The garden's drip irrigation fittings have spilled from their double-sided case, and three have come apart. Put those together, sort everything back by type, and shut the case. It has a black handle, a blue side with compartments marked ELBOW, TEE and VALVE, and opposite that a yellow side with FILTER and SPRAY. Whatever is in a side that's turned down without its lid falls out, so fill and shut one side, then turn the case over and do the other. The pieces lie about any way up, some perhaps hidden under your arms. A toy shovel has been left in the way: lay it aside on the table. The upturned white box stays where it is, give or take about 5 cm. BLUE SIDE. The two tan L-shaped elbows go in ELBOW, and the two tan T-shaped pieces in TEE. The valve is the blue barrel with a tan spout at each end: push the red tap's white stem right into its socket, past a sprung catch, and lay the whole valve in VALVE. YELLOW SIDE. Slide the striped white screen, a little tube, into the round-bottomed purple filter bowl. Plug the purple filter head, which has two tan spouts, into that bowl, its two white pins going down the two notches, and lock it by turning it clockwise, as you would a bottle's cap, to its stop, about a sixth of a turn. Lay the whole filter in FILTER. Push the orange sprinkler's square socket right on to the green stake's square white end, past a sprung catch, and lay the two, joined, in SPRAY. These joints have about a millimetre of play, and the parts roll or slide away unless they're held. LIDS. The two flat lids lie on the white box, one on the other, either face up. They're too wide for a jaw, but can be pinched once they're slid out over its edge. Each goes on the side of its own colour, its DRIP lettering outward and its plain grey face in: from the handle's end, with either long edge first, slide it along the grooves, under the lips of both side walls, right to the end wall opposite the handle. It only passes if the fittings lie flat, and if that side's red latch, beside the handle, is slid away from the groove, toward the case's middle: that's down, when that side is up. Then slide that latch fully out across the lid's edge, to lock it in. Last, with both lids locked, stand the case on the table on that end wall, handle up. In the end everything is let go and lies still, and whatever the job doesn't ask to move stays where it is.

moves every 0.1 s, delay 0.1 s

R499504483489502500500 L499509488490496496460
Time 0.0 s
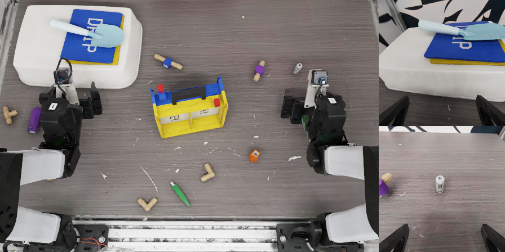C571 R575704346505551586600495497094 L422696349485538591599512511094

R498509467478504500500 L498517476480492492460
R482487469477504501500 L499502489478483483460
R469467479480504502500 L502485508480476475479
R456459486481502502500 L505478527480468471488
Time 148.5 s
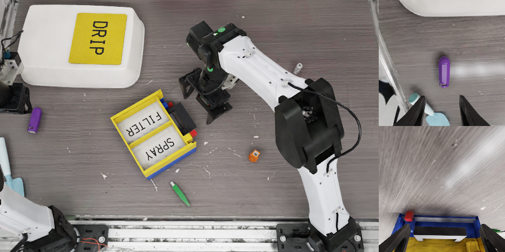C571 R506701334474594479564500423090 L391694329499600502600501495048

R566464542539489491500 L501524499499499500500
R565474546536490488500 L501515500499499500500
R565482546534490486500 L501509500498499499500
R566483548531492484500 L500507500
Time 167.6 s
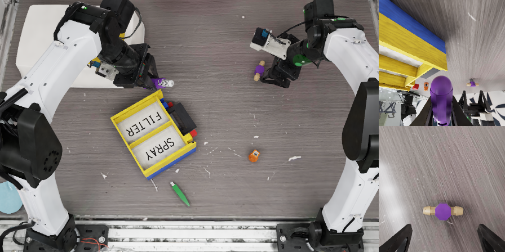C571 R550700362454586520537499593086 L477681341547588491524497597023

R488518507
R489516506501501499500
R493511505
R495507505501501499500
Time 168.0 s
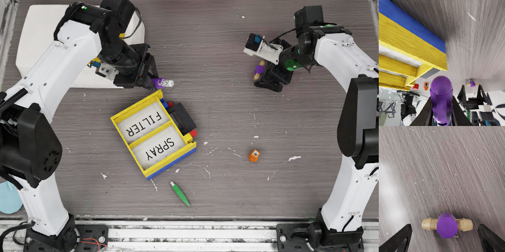C571 R547706362453586518537500593086 L477681341547588491524497597023

R497504504
R499502504
R499501504
R499500504
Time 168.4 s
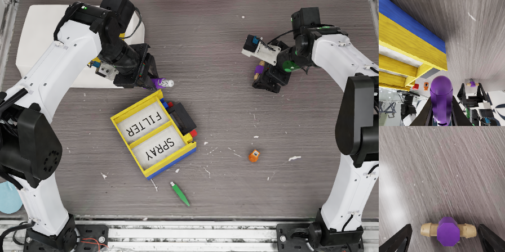C571 R546707363453586518537501593086 L477681341547588491524497597023

R499500504
R499500504
R499500503
R501500503
R501501502
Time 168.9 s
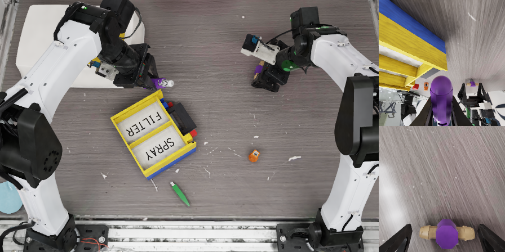C571 R546707363453586519537500593086 L477681341547588491524497597023

hold
hold
hold
hold
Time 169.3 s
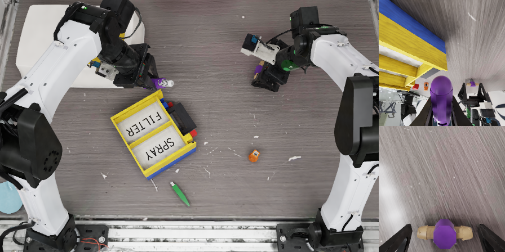C571 R546707364454587520538499593086 L477681341547588491524497597023

hold
R500500499500499500460
R500500499500499500460
R500500499500499500460
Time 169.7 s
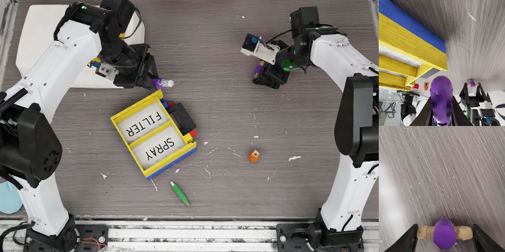C571 R546707364454587520538499593065 L477681341547588491524497597023

R500500499500500500460
R500500499500500500460
R500500500500500500460
hold
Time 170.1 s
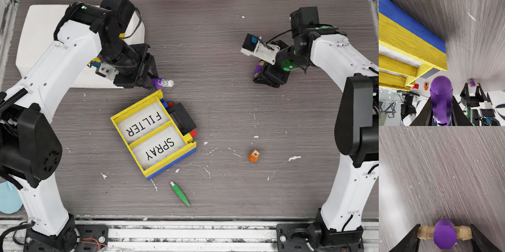C571 R546707364454587520538499593062 L477681341547588491524497597023

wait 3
R495481505504504505490 L501497502504506499490
R489463509508507510490 L501494504507511499490
R477436505517514521490 L503491507511517498490
R466410501526518531490 L504488510514520498490
R459399489529522538490 L506489510515520498490
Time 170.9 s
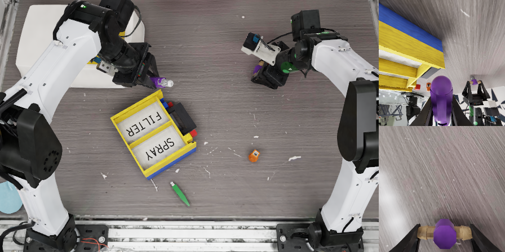C571 R544704361450583526546499589062 L477679342548588493533490594023

R456397485529524542490 L506492508514520499490
R458405480527525545490 L507494505511517499490
R461410479526526547490 L510492503510514499490
R466409480525529550490 L511494500506509500490
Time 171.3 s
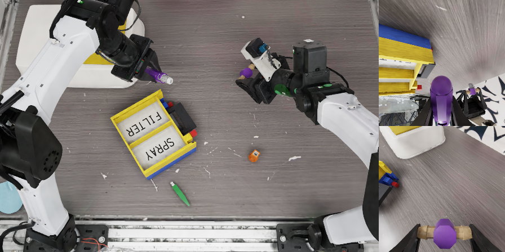C571 R531685349436556553565501576062 L478676344549587496547477585023

R471403481526533553490 L511495498503505500490
R471404479523533557490 L507495500502503500490
R472407475520532559490 L504496502
R466428482514525551490 L502496503
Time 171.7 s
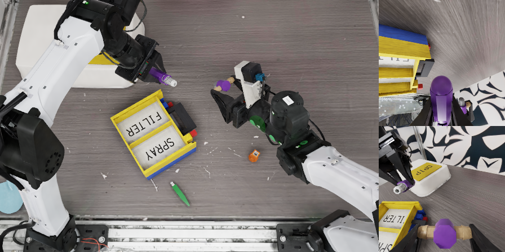C571 R517673337435526571576516564062 L481675343549587495552475582023

R462450490509518542490 L502497503
R469477503504511525490 L502497503
R474488510503505513490 L502497503
R488475512506504510490 L502498503
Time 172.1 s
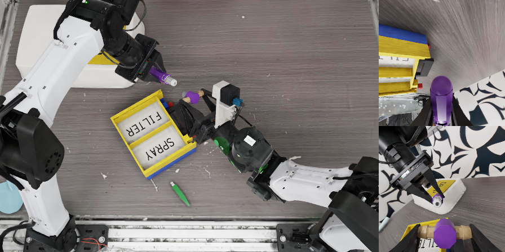C571 R498670328439506579575537555062 L481674343549587496552474582023

R496470510507504510490
R502470507507504510490 L501503500
R502471507506503509490 L500505500
R502473506506503508490 L499505500
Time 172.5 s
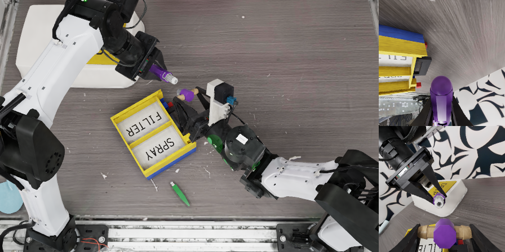C571 R496670330440504580575537555062 L481673343550587497552473581023

R502474506505503508490 L499504500
R501477505505502507490 L499502500
R501482504504502506490
R501489502502501504490
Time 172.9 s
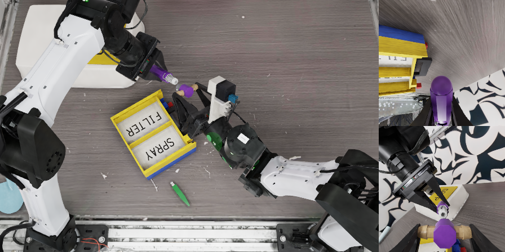C571 R496666331441498581574539555062 L482674343549587496553474581023

R501494500
hold
hold
hold
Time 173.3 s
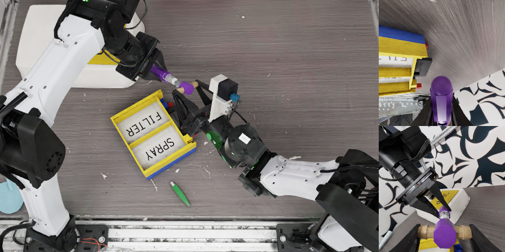C571 R496664331442496581573540555062 L481674344549587496553474581023

R496501504499499499490
R491502509499498499490
R489504510
R490511511498499498490
R491520508497498496490
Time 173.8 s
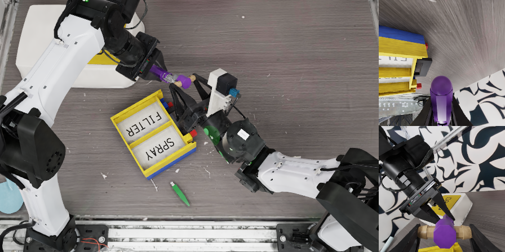C571 R494660333442492581572542555062 L481674344549587496553474581023

R492521506497498496490
R493516505498498496490
R494514504498498497490
R494514504498498497490
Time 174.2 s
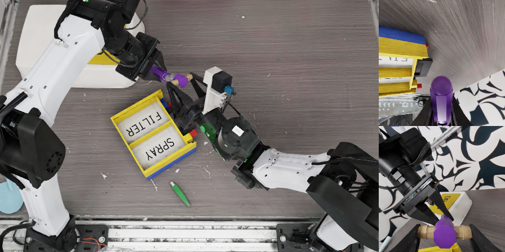C571 R493662335442494581573541555062 L481674343549587496553474581023

R494515504498498497490
R494515503498499497490
R494514503498498497490
R495513503498499497490
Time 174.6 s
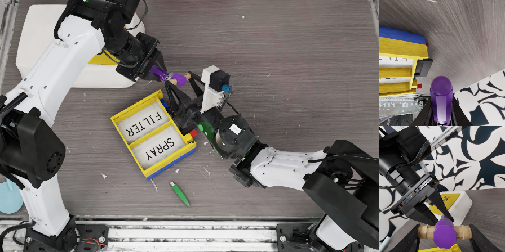C571 R492663336442494581573541555062 L481674343549587496553474581023

R495513503498499497490
R496513502498499497490
R496514501498498497490
R497515501498498497490
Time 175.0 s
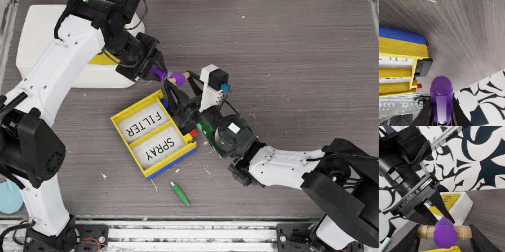C571 R491662336442494581573541555062 L481674343549587496553474581023

R497515501498499497490
R497512501498499497490
R498510500498499497490
R499509500498499497490
